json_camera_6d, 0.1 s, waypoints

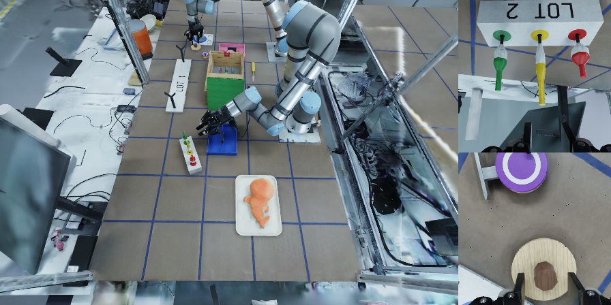R -267 -873 1571, -4 48 87, -86 43 -28, 44. L -141 -105 956, -83 50 26, 36 82 -44, 33. Camera 1014, 3 -48 -87
{"right": {"position": [-0.267, -0.873, 1.571], "rotation": [0.505, 0.764, -0.401, -0.862, 0.425, -0.275], "gripper": 0.044}, "left": {"position": [-0.141, -0.105, 0.956], "rotation": [0.433, 0.270, 0.860, 0.359, 0.824, -0.439], "gripper": 0.033}}

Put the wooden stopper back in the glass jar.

{"right": {"position": [-0.267, -0.869, 1.579], "rotation": [0.509, 0.762, -0.401, -0.860, 0.429, -0.275], "gripper": 0.044}, "left": {"position": [-0.141, -0.105, 0.956], "rotation": [0.433, 0.272, 0.859, 0.356, 0.825, -0.440], "gripper": 0.032}}
